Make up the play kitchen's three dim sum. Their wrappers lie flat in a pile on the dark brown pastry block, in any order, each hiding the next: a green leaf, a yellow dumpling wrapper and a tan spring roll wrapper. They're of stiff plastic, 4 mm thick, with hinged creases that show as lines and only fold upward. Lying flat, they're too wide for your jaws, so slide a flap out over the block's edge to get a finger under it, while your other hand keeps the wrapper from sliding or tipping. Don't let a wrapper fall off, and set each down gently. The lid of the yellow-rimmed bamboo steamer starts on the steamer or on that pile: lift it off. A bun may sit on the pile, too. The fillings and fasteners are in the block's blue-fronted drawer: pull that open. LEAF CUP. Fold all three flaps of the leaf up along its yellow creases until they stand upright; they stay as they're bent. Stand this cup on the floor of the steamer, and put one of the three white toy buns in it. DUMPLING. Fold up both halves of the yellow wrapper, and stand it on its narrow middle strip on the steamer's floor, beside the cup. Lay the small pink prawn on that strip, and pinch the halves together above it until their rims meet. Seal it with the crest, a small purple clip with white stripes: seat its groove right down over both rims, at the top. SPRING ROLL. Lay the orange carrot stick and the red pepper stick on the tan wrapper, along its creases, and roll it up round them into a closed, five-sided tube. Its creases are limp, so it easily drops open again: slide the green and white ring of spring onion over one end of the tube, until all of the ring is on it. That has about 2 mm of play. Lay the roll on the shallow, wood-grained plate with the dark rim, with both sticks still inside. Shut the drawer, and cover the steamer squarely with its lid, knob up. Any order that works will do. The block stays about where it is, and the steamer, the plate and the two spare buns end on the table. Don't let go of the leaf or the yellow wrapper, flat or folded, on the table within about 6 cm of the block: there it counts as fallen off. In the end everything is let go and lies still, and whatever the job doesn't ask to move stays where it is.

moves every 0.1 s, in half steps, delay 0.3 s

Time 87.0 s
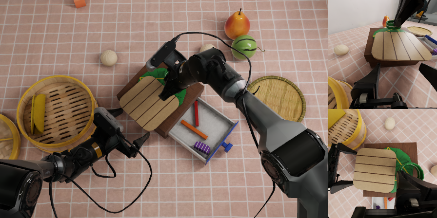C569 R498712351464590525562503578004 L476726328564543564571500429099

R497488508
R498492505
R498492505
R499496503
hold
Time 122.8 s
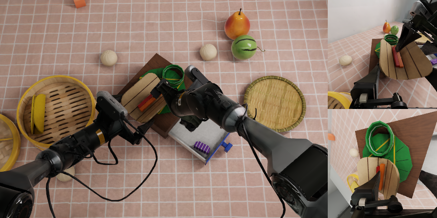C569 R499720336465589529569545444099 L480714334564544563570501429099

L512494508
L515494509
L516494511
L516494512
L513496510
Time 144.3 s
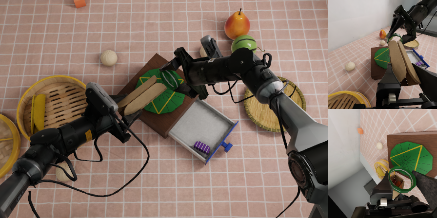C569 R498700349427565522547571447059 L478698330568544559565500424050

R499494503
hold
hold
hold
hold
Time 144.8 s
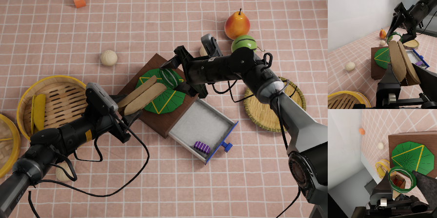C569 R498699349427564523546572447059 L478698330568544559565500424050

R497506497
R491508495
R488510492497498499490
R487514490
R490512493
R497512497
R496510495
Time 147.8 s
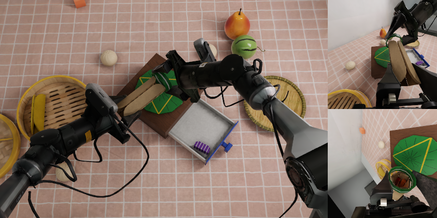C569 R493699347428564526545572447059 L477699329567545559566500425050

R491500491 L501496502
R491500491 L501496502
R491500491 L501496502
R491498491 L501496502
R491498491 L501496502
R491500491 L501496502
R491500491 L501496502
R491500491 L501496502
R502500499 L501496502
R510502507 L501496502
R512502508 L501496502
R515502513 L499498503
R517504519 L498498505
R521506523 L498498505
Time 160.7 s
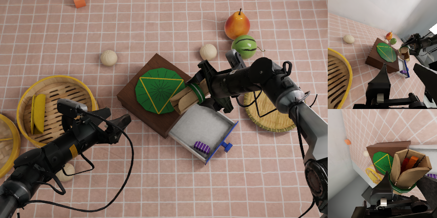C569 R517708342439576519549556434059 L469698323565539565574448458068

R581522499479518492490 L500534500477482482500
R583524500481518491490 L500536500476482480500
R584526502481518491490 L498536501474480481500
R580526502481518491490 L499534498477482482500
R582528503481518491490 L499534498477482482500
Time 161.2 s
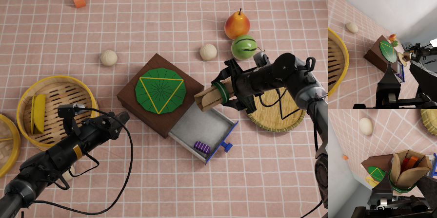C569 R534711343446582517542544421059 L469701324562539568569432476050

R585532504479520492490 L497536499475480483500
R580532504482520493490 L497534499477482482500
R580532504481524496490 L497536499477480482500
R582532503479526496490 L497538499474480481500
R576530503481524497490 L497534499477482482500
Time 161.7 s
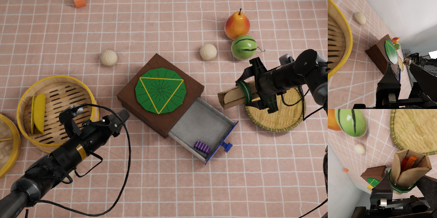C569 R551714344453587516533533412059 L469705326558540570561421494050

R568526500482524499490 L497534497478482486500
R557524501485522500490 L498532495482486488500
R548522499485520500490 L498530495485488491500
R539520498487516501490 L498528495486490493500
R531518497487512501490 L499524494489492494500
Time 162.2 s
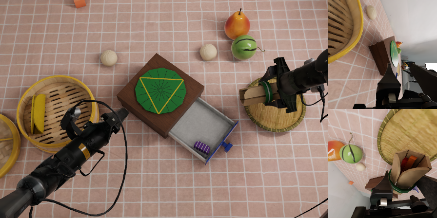C569 R566718346458590515517524405059 L468708327554542573550414512050

R527516497490510502490 L499522494490496498500
R524516496490510502490 L499520492493498499500
R523516497490510502490 L500520491494500501500
R521514497490508502490 L500518491
R520514496490508502490 L500518491
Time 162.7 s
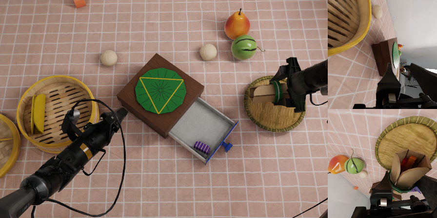C569 R573719346460590515508520402059 L468710327552543574544412520050

R517514495492506501490 L501514493
R513514494492504501490 L500508496
R508514494494502501490
R504512494494502501490
R504512494494502501490
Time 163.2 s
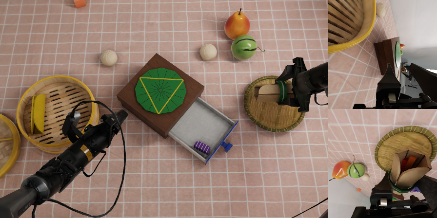C569 R576720347460590515502517402059 L468712326552545573544413522050

R504512494494500501490
R504512494
R502510495
R503506497
hold
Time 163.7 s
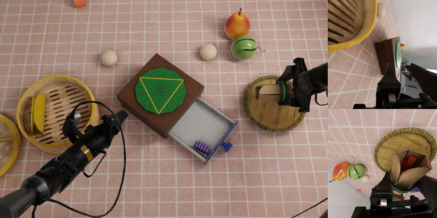C569 R576721346461591514502516401059 L468712326552545573544413522050

hold
hold
hold
R499518498
R498530496
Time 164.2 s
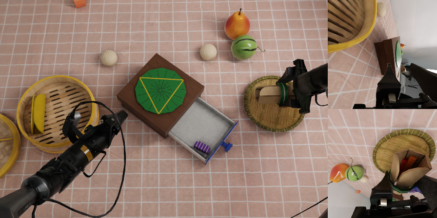C569 R577722346460591513502514401059 L468712326552545573544413522050

R500536496501502502490
R499536498
R498530501
R497526503
R496522502
R496518502
R496518500
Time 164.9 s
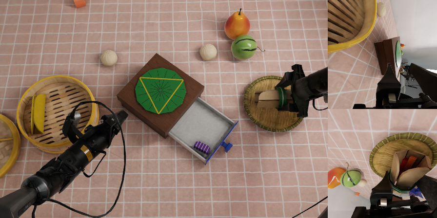C569 R577728345460591512501514401059 L468712326552545573544413522050

R496518500
R496518500
R496514502
R496508502
R496506502503500501519
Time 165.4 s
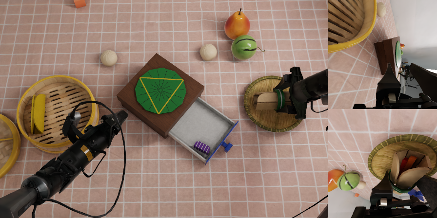C569 R577731345460591512501514401059 L468712326552545573544413522050

R496504500503500501519
R496504500503500501512
R496504500
R497502499
hold
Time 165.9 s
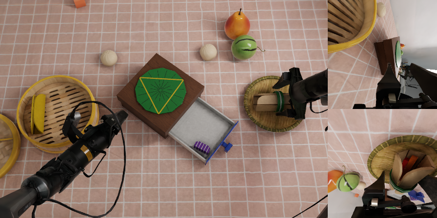C569 R577732345460591512502514401077 L468712326552545573544413522050

hold
hold
hold
hold
R500470500
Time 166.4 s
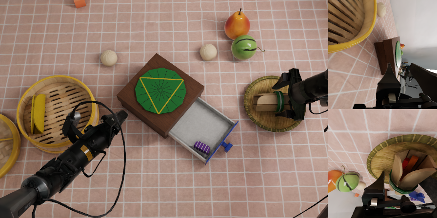C569 R577732345460591513501515401077 L468712326552545573544413522050

R500440500
R489416500504490498500
R481406502505482496500
R468426501508468494500
R458448499510460493500
R453468499512454492500
R454476501514452492500
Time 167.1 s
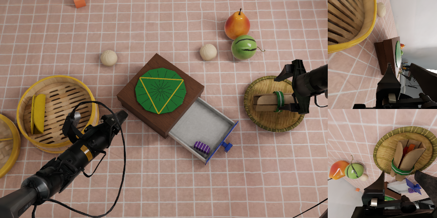C569 R575720346459590514506518402077 L468712326552545573544413522050

R455478502516452491492
R456480504516452491492
R456482504516454491485
R454486505516454491485
R454490505516452491485
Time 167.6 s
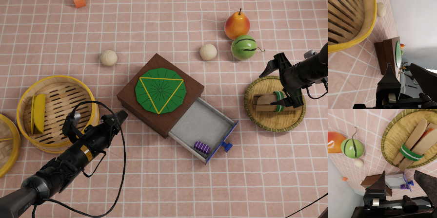C569 R565715347458590510535526410072 L468712326552545573544413522050

R453492508516452491485
R453496508516452491485
R454502510516454491485
R454504510516454491485
R453506512516454491490
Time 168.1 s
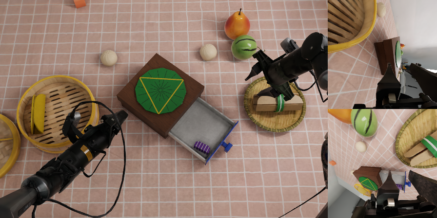C569 R555711348459591509562535430043 L468712326552545573544413522050

R453504512517454490500
R452504515518454492500
R452504515518454492500
R452504515518454492500
R453502517518454492500
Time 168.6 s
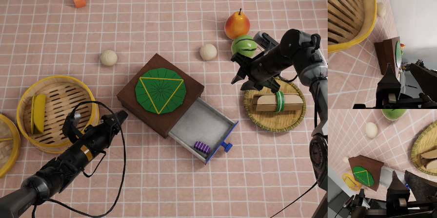C569 R544711350460591506581539457025 L468712326552545573544413522050

R453500517518454492500
R454500514518456492500
R455500511518456492500
R455500511520454491500
R453498512520454491500
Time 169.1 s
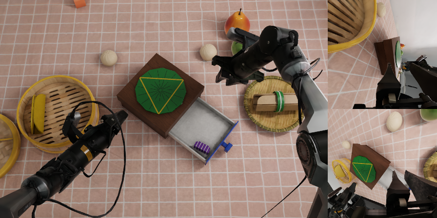C569 R534711353461592506591540489025 L468712326552545573544413522050

R454498514521454493500
R454496514521456493500
R453496517521456493500
R453496517523456492500
R451498517523456492500
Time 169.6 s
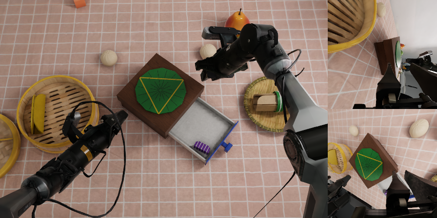C569 R523710355461592507590536522025 L468712326552545573544413522050

R451498517525458493500
R450498520525458493500
R451496522525460493500
R465498520520472496500
R470500516518476496500
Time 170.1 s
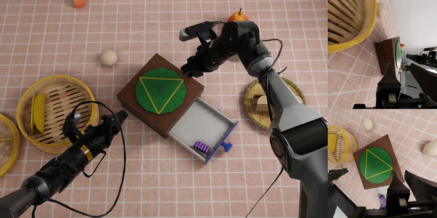C569 R513709358461592510580528553025 L468712326552545573544413522050

R469502514518478496500
R471502517518480496500
R477500517515484495500
R483506512511488495500
R491512509507492497500
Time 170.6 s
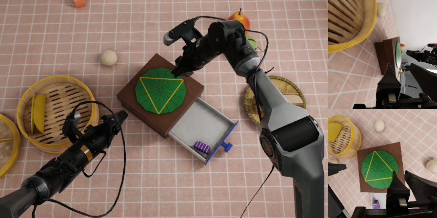C569 R506709360460591513568520571025 L468712326552545573544413522050

R492516508505496498500
R494520507505496498500
R493524505
R495522504
R497516503
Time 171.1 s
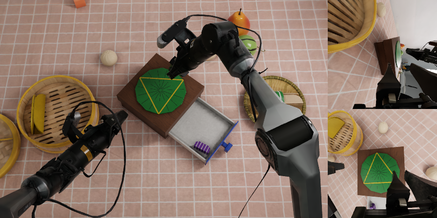C569 R502710361459590515563516576025 L468712326552545573544413522050

R499510503
R499508503
R497506503
R496506502
R499506503
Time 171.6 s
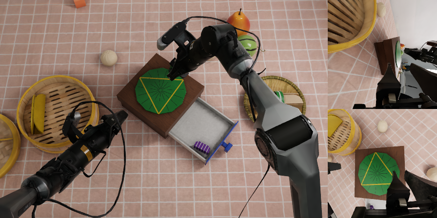C569 R502712362460590515562515577025 L468712326552545573544413522050

hold
hold
hold
hold
hold
hold
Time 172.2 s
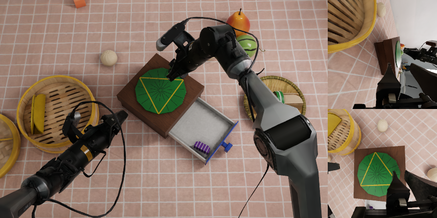C569 R502713362460590515562514577025 L468712326552545573544413522050

R498514501
R498530501
R499538498
R498542496
R498526496
R497512497
R489510481
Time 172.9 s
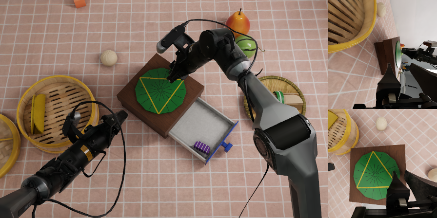C569 R502717362461590517562513577025 L468712326552545573544413522050

R479506468
R470508457
R467508449
R478508460
R481508462
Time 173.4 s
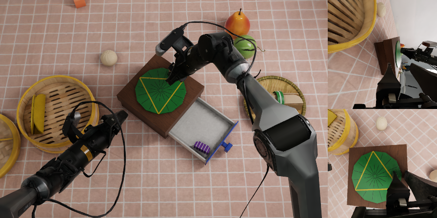C569 R501718362460590518562512578025 L468712326552545573544413522050

R484508463
R484508463
R485508467
R487508471
R490508472
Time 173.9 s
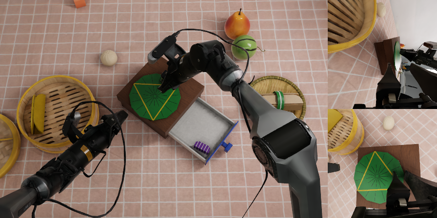C569 R496718356460590518562512578025 L468712326552545573544413522050

R489508470
R488508468
R487508471
R491508475
R496508480
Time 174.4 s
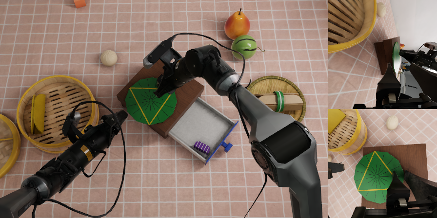C569 R494718353460590518562512578025 L468712326552545573544413522050

R499508483
R502508484
R500508485
R501506487
R501506488
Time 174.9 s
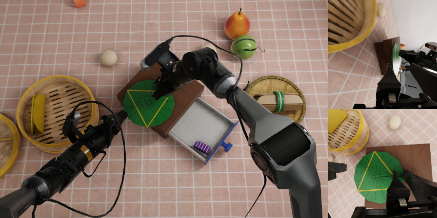C569 R492718352460590518562512578025 L468712326552545573544413522050

R502506490
R501506493
R502504495
R501504497
R501504497
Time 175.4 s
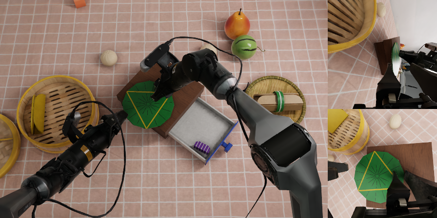C569 R492718351460590518562513577025 L468712326552545573544413522050

R501504497
R501504497
R501504497
R501504497
R501504497
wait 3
L511504515
L520508526
L521504528
L520500530
L517498529
L517498528
L515498524
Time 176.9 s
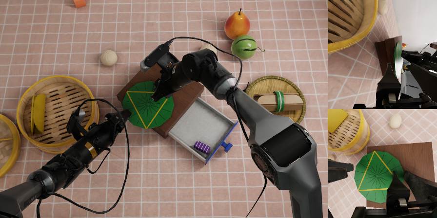C569 R492718351460590518562513577025 L470715328552547572546414523050

L514496522
L515496520
L516496521
L513494520
L509492516
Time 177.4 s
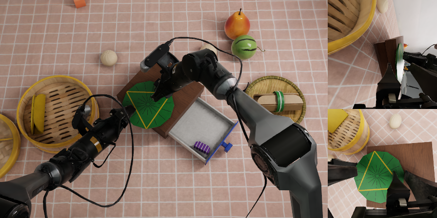C569 R492718350460590518563513577025 L472717332552547572546414523050

L508490512
L506488508503500497494
L506488508503500497494
L506488508503500497488
L504488509503500497488
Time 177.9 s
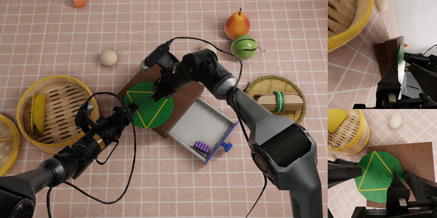C569 R492718350460590518563513577025 L473718334552547572546414523049

L503492507501500497488
L503494503501500497488
L502492504502500499488
L502494504502500499488
L503494503502500499488
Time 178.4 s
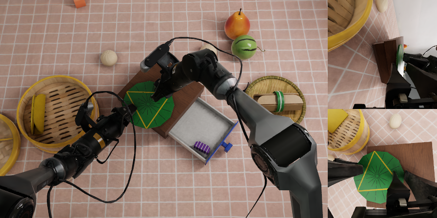C569 R492718350460590518563513577025 L474718334552546572545414523031

L503494501502500499490
L502496499502500499493
L501500497500500500495
L499502498500500500495
hold
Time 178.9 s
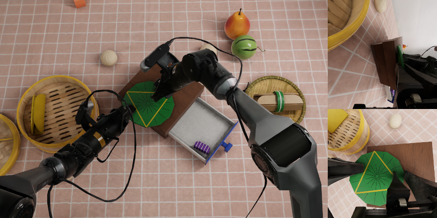C569 R492718350460590518563513577025 L474717335552545572544413523007

hold
hold
L501500497501502502504
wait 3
R507478501 L501498497496500511500
R514454502 L502496499491500519500
R526428504504502500500 L502494499485500531500
R534404511510506502500 L500488504482498534500
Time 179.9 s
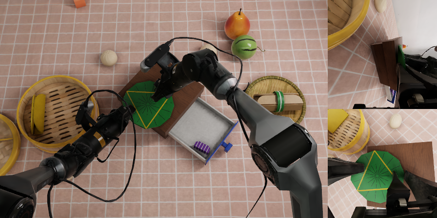C569 R492718350460590517562513577025 L474717335552546572544413523004

R523402518515506504500 L496492506485496524500
R527402551527512508540 L495496502484494523500
R537408582540518506540 L494502501484494523500
R547410602546522506540 L494500501483494525500
R553406610549522507539 L493502499482494528500
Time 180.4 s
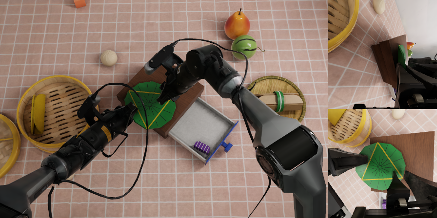C569 R497714345464593510562516577032 L475715335544559568560425527004

R557406608551522506526 L491502500481494530500
R557406604551522506509 L491504500481496530500
R558400601553520505500 L490506498481494530500
R559398599553520505500 L490512498478492529500
R560394596553518505500 L489514496478492529500
